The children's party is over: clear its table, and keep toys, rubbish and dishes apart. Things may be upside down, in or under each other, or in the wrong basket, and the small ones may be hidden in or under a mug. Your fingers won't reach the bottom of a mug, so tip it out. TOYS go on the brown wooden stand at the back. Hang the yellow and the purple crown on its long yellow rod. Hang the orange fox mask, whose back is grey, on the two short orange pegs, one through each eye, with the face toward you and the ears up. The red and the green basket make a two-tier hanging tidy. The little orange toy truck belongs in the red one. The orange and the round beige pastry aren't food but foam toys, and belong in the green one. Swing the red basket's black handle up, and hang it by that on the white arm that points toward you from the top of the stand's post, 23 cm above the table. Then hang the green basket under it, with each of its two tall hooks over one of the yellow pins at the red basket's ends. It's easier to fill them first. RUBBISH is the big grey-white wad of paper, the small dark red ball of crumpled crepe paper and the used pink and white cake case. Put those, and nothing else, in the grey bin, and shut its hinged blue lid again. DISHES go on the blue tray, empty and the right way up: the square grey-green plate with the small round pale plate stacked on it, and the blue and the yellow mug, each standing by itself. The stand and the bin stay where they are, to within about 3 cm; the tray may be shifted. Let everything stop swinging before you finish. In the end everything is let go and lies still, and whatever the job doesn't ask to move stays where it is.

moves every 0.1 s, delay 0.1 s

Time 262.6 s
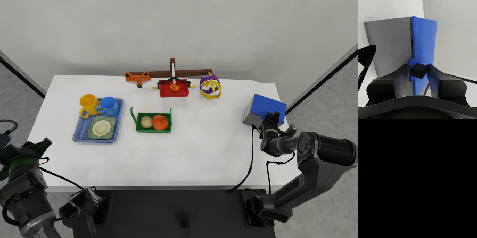C562 R611682346535548580519412544035 L383634293437553558432500427021

R496501497
R497501497
R496501497
R497501498
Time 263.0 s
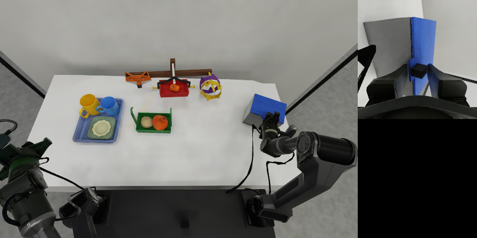C562 R611682346535547581519412543035 L383634293437553558432500427021

R498500499
hold
hold
hold
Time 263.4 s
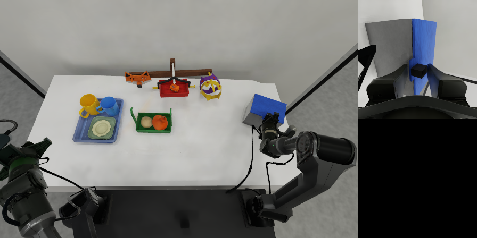C562 R610682345535547581519412543035 L383634293437553558432500427021

R497497494
R493493489500499499500
R486487488500497496500
R481482490500495493500
R472481504499491487500
